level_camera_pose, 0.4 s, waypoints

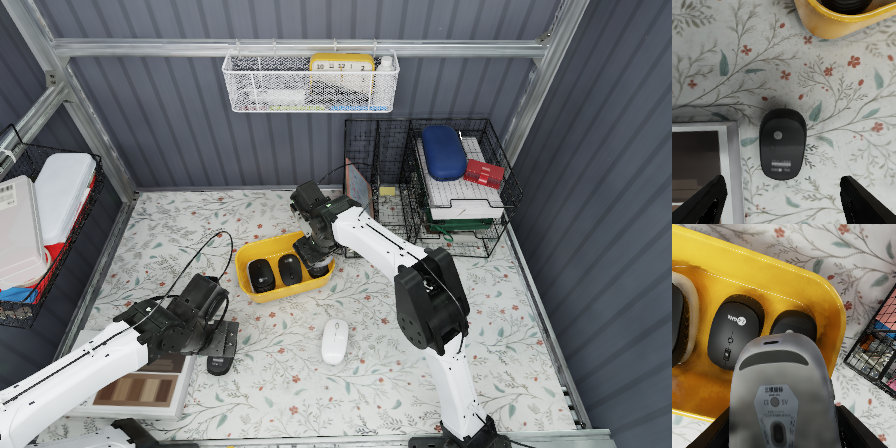R -36 771 543, -14 93 33, 82 -8 57, 64. L -250 777 327, 1 93 36, 100 1 -7, 82. Camera 886, 1 77 63, 100 -1 0
R491693386486593533582492557064 L437694332501593536600501493082

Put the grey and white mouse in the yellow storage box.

R484690391501591541596488525023 L438695331503593536600500492083
